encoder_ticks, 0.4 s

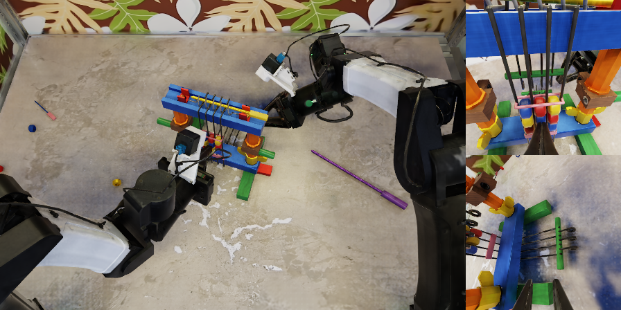R joints 13 135 101 -42 -56 -34, 438 -56 57, -7 83 -55, 78 -29 -55, 20. L joints -44 100 24 62 -17 -3, 331 53 105, 86 -45 -24, -46 -89 0, 0. Camera -6 -5 720, 48 1 -88, 1 -100 -1
2193,3587,3193,1575,1407,1659,20,1550,3189,2323,2757,1858,2009,0

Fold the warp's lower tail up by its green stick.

2189,3592,3206,1594,1418,1651,21,1550,3189,2323,2757,1858,2009,0
